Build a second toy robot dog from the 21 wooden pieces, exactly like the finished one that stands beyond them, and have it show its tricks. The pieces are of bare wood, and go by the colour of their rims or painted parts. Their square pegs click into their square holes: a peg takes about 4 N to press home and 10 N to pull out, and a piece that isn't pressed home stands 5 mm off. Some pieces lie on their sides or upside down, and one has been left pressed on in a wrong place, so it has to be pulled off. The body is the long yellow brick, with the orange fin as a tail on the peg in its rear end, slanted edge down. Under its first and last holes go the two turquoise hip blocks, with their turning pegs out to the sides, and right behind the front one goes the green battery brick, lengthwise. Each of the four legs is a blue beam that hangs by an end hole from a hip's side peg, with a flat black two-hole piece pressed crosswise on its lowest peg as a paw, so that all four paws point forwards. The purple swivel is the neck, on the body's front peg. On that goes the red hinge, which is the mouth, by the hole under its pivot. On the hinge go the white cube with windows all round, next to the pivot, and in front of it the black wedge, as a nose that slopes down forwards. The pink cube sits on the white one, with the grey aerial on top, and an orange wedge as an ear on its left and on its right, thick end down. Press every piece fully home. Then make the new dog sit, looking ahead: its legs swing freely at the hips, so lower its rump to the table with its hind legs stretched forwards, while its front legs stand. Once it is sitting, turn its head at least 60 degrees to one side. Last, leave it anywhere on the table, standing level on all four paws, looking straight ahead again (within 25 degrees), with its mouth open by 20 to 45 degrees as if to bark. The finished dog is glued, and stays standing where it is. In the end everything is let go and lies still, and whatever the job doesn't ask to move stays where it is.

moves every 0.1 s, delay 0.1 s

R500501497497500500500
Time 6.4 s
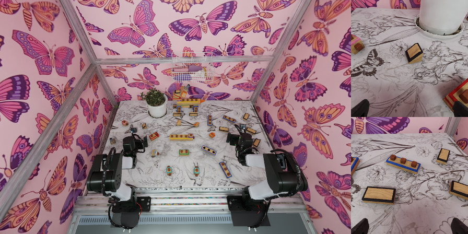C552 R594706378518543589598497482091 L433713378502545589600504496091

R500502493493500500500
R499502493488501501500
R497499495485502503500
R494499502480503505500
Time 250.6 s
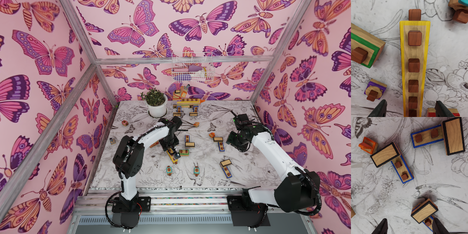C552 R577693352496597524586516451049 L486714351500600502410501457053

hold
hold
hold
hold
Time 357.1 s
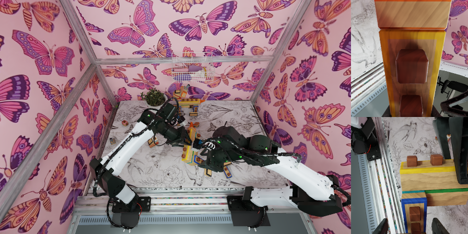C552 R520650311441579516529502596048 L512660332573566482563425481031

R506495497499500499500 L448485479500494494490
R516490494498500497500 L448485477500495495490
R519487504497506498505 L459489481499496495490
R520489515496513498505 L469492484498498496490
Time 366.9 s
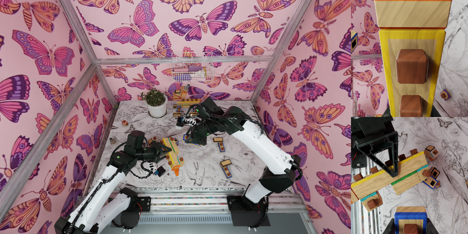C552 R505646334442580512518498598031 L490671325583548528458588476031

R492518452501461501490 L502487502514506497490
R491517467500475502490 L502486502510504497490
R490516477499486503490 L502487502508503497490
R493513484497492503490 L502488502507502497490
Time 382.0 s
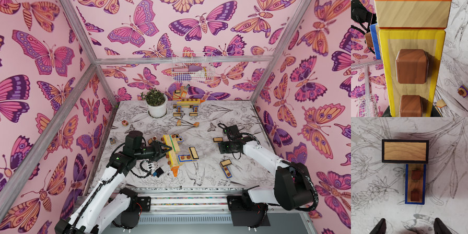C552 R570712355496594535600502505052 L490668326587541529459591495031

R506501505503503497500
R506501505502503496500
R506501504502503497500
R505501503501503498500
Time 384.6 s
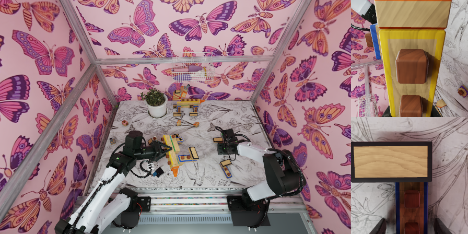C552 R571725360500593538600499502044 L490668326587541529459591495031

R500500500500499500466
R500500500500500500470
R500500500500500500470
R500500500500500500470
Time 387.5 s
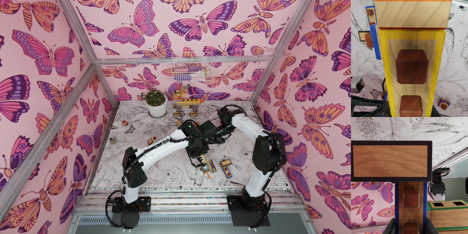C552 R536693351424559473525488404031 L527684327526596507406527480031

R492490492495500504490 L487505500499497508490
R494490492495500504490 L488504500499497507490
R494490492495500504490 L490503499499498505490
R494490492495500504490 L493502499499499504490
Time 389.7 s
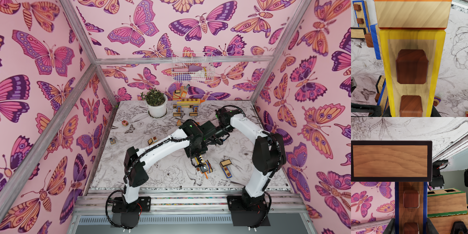C552 R533690348421554470525484405031 L524685327519598506405520477031

hold
R497502499
R494503498
R493504498
R494505499
R497507500
R499507500
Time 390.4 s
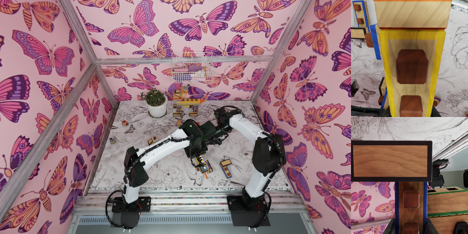C552 R531689348421554470526485405031 L524685327519598506405520477031

R500507499
R501507499
R501507498
R501507498
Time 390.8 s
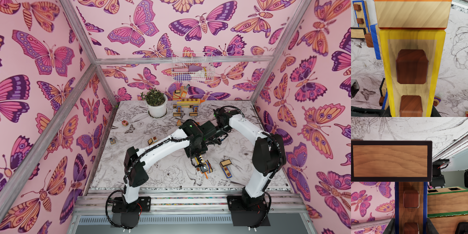C552 R531689348421554470525485404031 L524685327519598506405520477031

R501506499
R500504500
R500502500
hold
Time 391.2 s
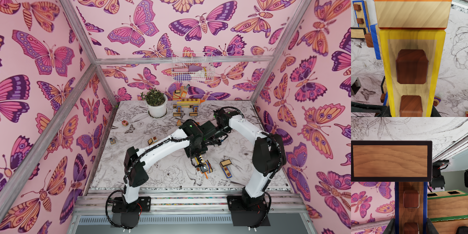C552 R531691348421554470525484405031 L524685327519598506405520477031

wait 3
R499501499
R497501499
R494501498500499500490
R493501498
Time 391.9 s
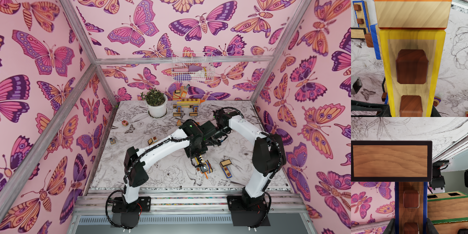C552 R530691347421554470525484405031 L524685327518598506405519477031

R495500499
R497500500 L503499502
L504499503
L504499503
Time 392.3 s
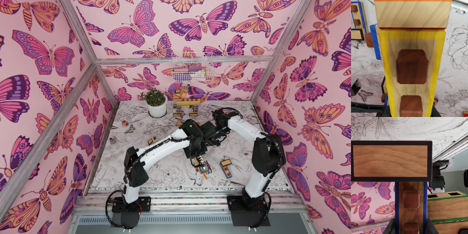C552 R529692347422554470526484405031 L523685326517598505404518477031

L504499502
L504498502
L504498502
L503498502
L503498502
L503498502
L503498502
L503498502
L503498502
R506499502500501500490 L503498502
R513498504500502500490 L503498502
R513498504 L503498502
R511498503 L502499501
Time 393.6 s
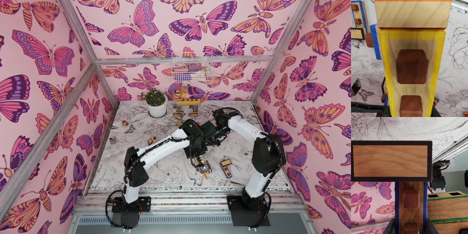C552 R530692348421554471525484404031 L524685327518598506405519477031

R506498500 L498500498
R505498499 L497500498
R505498499 L497500498
R505498500 L497500498
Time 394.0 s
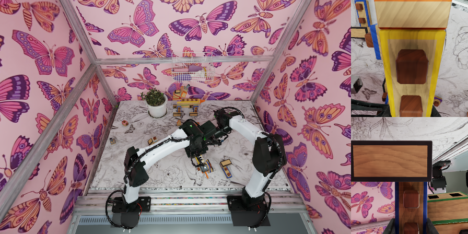C552 R531691348421554471524485404031 L525685327520598507405521477031

R504498500 L496500498
R503498501 L496501498
R502499502 L495501498
R501499502 L495501497
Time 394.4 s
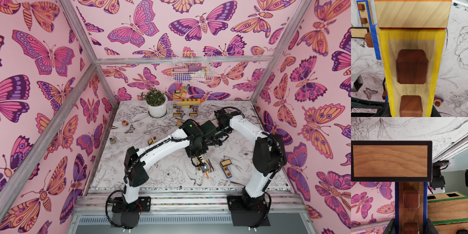C552 R532691347421554470524483404031 L525685328520598507405522477031

L495501497
L495501497
L495501497
L496501498
L497501499
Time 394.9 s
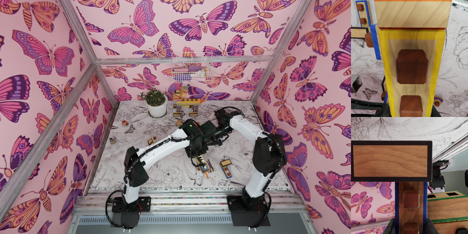C552 R532691348421554471525484404031 L525685327520598507405521477031

L498500499
hold
hold
hold
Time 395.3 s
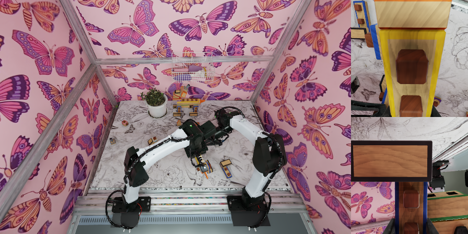C552 R532691348421554471525484404031 L524685327519598506405520477031

hold
R497500500
R495501499
R495501499
R496501499
R497501497
R497501497
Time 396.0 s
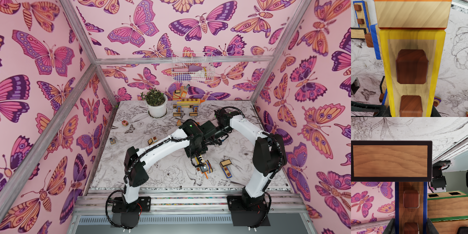C552 R532691349421554472524485404031 L524685327519598506405520477031

R497501496
R497501496
R498500496
R500501497
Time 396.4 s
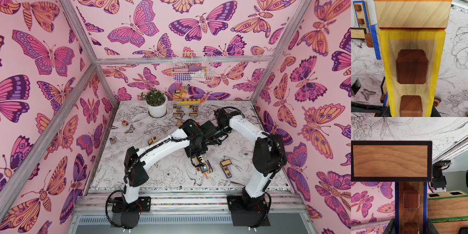C552 R531691348421554472524485404031 L524685327519598506405520477031

R501502498
R501503498
R500502499
hold
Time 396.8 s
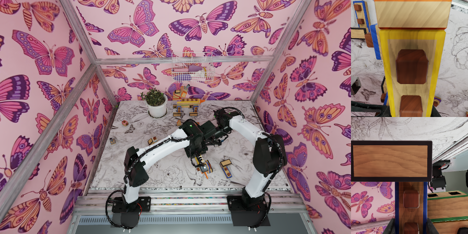C552 R531691348421554471524484404031 L524685327519598506405520477031

hold
hold
R500500500
R500500499500499500490
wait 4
R499500499
R497500498
R495501498500498500490
R493501498
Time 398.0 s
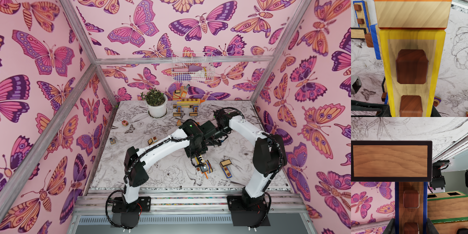C552 R530691347421554471525484404031 L524685327519598506405520477031

R495501500
R497501501 L502500501
R498501502 L503500502
R498501503 L503499502
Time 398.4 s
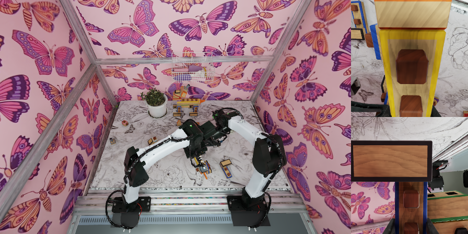C552 R529691346422554469526484405031 L523685326517598505404518477031

R498501503 L503500502
R498501503 L503500502
R498501502 L503499502
R498501502 L503499502
R498501502 L503500501
R499501502 L503499501
R499501501 L503500501
L503500501
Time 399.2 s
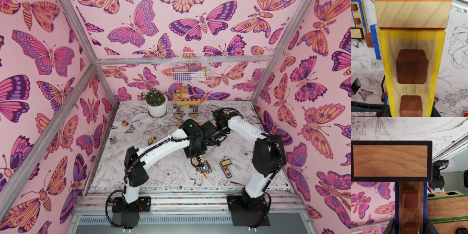C552 R529691347422554470526484405031 L523685327517598506404518477031

L503500501
L503500501
L503500500
L503500500
L503500500
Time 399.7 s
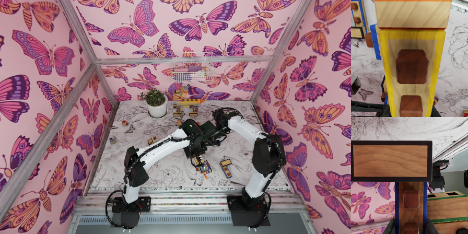C552 R529691347422554470526484405031 L523685327517598506405518476031

L503500500
L503500500
R506499503500501500490 L503500500
R513498506500503500490 L503499500
R512498505 L503499500
R510498503
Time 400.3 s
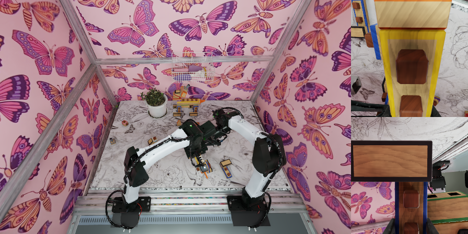C552 R530691348421554471524484404031 L525685328520598507405521477031

R507500500 L493501495498500503490
R507500500 L493501495498500503490
R507500500 L493501495498500503490
R507500500 L493501495498500503490
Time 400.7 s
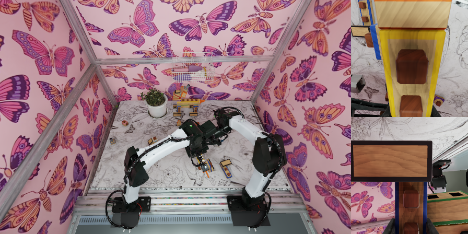C552 R531691348421554471524484404031 L526685328521597508405522477031

R505500499 L493501495498500503490
R504500499 L493501496498500503490
R503500500 L493501496499500503490
R503500500 L494501497
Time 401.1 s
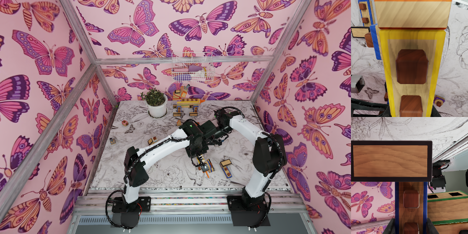C552 R531691348421554471524484404031 L526685328521597508405522477031

L495501498
L496500499
L497500501
L498500501
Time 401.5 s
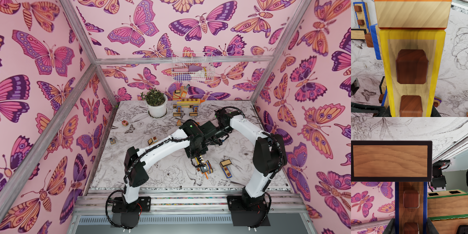C552 R532691348421554472524484404031 L524685327519598506405520477031

hold
hold
L500500502
L500501502
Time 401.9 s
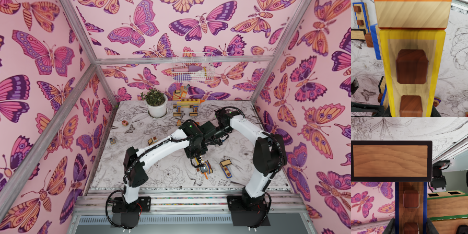C552 R532691348421554472524484404031 L524685326519598506405520477031

L500501502
L500501502
L501500502
L501499502
L501499502
L501499502
hold
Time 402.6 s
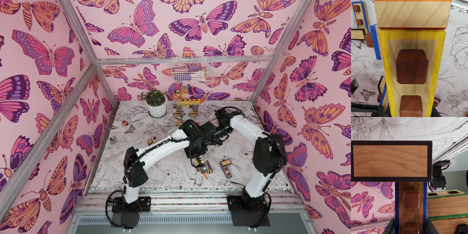C552 R532691348421554472524484404031 L524685327518598506405519477031

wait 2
R496500498
R493500496
R493501496
R493500497
R495500500
R497500501
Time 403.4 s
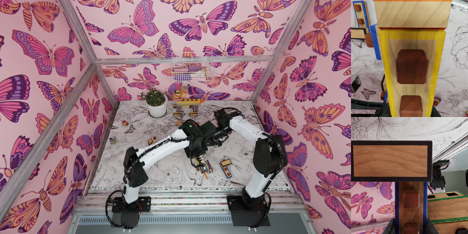C552 R531691347421554471524483404031 L524685327519598507405520477031

R497500501
R497500501
R497500500
R498500500
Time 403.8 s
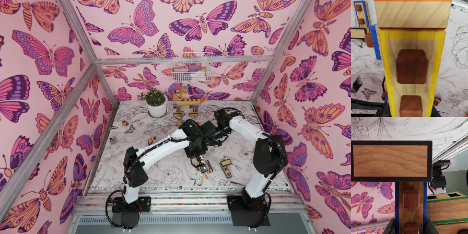C552 R531691347421554472523484404031 L524684327519598507405520477031

hold
hold
hold
hold
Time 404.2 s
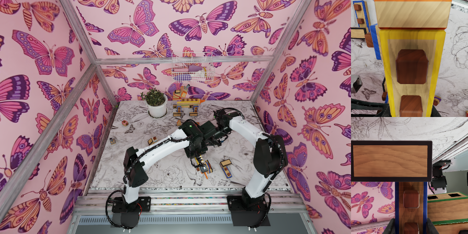C552 R530691347421554472523484404031 L524684327519598507405520477031

hold
R503499501
R507499502
R507498502
R506498502
R505498502
R504498502
R503499503
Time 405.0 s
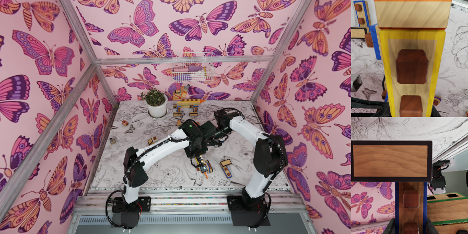C552 R531691347421554471524484404031 L524684327519598507405520477031

R503499503
R503498503
R501499503
hold
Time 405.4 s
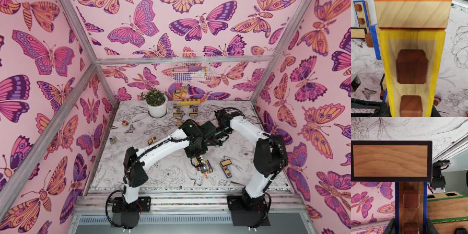C552 R532691347421554472523484404031 L524684327519598507405520477031

hold
R500502500
R500502500
R500502500
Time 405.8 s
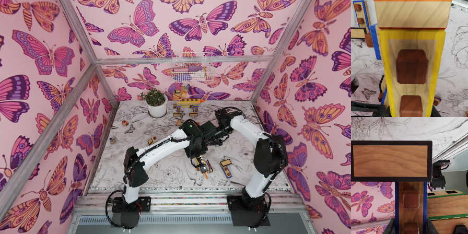C552 R532690347421554472524485404031 L524685327519598507405520477031

R499502501
R499502501
hold
hold
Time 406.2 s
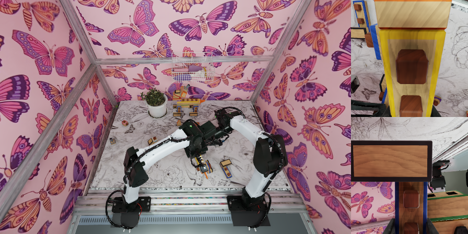C552 R532691347421554471524484404031 L524685327519598507405520477031

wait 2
R498500500
R495500500
R496500500
R496500500
R497500500
R497500499
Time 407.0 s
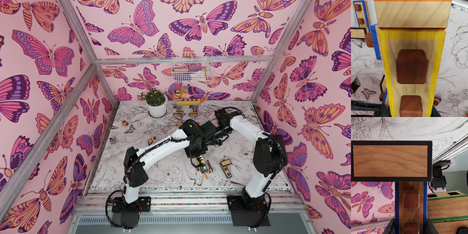C552 R532691348421554472523484404031 L524685327519598507405520477031

R498500499
R498500499
R498500499
hold
hold
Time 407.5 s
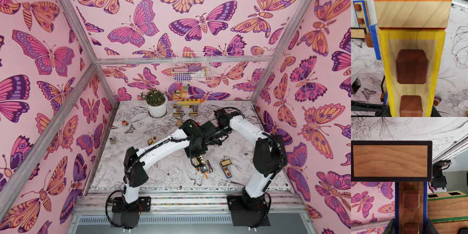C552 R531691348421554472523484404031 L524685327519598507405520477031

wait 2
R501499498
R501499497
R501499497
R501499497
R501499497
R501499497
R501499498
R500498498
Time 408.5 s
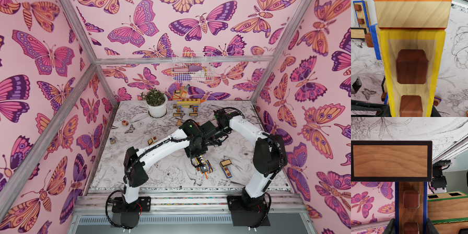C552 R531691348421554472523484404031 L524685327519598507405520477031

R500498499
R500498499
hold
hold
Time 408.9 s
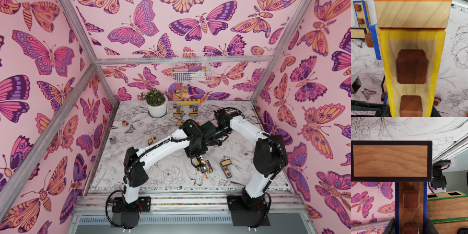C552 R531691347421554472523484404031 L524685327519598507405520477031

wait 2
R498500499500499500490
R497501498
R495501498499498500490
R494501499
R495501500
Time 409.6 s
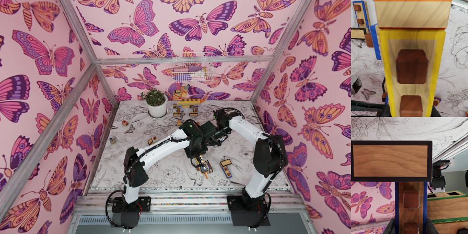C552 R530691347421554471524484404031 L524685327519598506405520477031

R496501500
R497501501 L502500501
R497501502 L502500502
R497501502 L502500502
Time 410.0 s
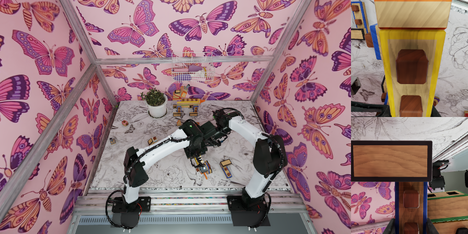C552 R530691346422555470525484404031 L523685326518598506404519477031

R497501502 L502500502
R497501502 L503500501
R497501502 L503500501
R497501502 L502500501
R498501502 L502500502
R498500502 L503499502
R499499502 L503498502
R499499502 L503498502
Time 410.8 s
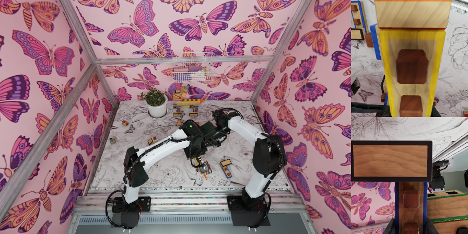C552 R529691346422555470525483405031 L523685326517598506404518477031

R499499502 L503498502
L503498502
L503498501
L503498501
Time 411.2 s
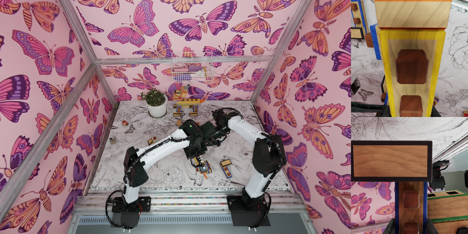C552 R529691347422555470525483405031 L523685327517598506405518477031

L503498501
R506498503501501501490 L503498500
R513498506501503501490 L503498500
R512498505501503501490 L503498500
R509498502 L500498499
R506499499 L494500495498500502490
R506500499 L492501494497500503490
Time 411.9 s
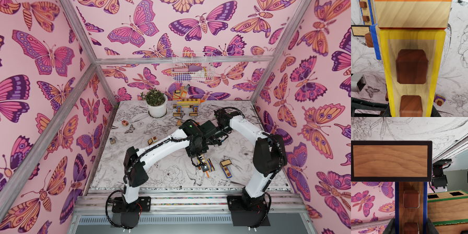C552 R531691348420554472523484404031 L526685328522597509405523477031

R506500499 L492501494497500503490
R506500499 L492501494497500503490
R505500498 L492501494497500503490
R504500498 L493500495498500503490
